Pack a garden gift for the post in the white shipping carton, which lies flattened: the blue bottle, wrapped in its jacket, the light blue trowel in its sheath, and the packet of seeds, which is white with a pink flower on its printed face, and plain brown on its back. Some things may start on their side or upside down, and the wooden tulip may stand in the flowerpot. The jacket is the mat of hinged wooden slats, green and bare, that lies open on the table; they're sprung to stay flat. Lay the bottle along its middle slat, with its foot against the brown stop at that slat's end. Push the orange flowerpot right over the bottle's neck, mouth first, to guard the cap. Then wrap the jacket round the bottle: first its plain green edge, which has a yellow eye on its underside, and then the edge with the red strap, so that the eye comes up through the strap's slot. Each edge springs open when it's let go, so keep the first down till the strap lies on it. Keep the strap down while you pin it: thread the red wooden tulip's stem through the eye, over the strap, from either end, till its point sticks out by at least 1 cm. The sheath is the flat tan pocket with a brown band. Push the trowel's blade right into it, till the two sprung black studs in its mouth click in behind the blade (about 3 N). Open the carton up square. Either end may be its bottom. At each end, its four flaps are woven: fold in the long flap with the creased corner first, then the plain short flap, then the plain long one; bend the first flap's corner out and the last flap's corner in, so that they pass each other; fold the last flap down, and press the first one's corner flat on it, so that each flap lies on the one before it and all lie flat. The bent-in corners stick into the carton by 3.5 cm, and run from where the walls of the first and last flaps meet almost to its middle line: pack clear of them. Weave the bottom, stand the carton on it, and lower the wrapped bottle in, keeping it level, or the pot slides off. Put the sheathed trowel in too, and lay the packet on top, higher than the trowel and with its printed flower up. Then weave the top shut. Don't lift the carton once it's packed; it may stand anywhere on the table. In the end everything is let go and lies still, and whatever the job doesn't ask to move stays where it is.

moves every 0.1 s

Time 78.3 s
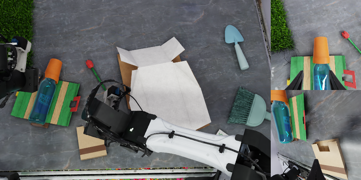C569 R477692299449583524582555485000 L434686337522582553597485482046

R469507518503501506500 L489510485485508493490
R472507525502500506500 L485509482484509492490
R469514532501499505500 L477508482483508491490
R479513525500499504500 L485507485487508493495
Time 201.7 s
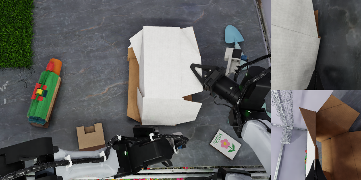C569 R553673341433526569536593501003 L529706300541568561520558421000

R500498501 L506486503501500495500
R500498501 L506486503501500496500
L506487503501500496500
L506487503501500496500
L506487503501500496500
L506487503501500496500
R500498501 L506487503501500496500
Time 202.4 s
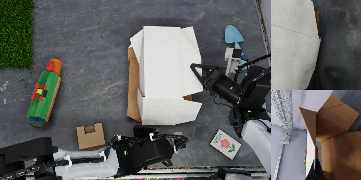C569 R553673341433526570537593500003 L529705300542567561521558421000

R500498501 L506488503501500496500
L504491503500500497500
L502495502
hold
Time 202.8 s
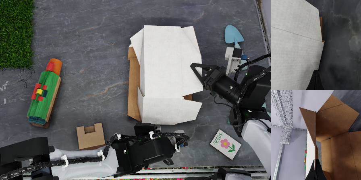C569 R553673341433526570537593501003 L530703301544566562523558422000

hold
hold
L505502506500501499500
L509504513500502498500
L509504517
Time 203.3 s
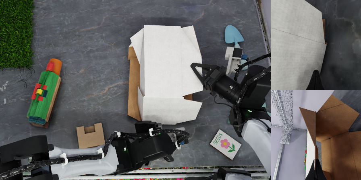C569 R553673341433526570537593501003 L531702303545565561523558422000

L507508518
L504513515
L502517513499502503500
R499501499 L500518514499501504500
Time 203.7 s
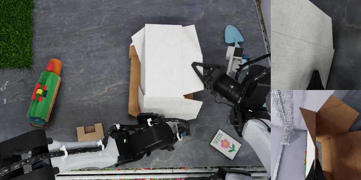C569 R554672342434526570537593501003 L533699308548563561525557422000

R497502498 L499518517499501504500
R497503497 L498518519500500504500
R497503496 L498517520500499504500
R497504496 L498517515500499503500
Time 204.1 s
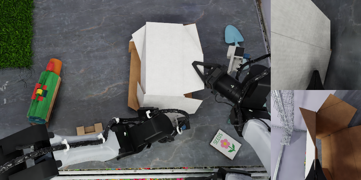C569 R554671342434525571537593501003 L534699313549564560523557421000

R497504496 L498516513500499503500
R497505496 L497516514500499503500
R497505496 L497516515500498503500
R496505496 L494516512501498504500
